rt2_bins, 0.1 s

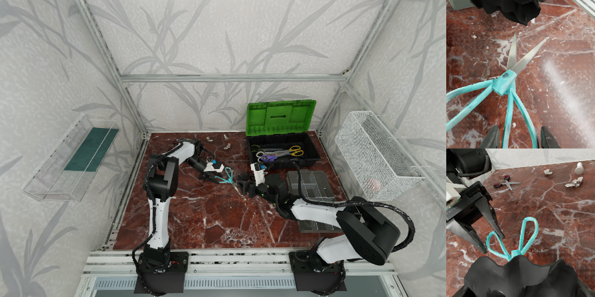R 307 -35 138, 67 64 -37, 52 -77 -37, 77. L 339 83 91, -31 -76 -58, -93 37 1, 33. Camera -111 52 879, 63 1 -77, 0 -100 -1

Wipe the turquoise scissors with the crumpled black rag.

0 135 136 125 126 130 129 155 128 128 128 128 128 128 255
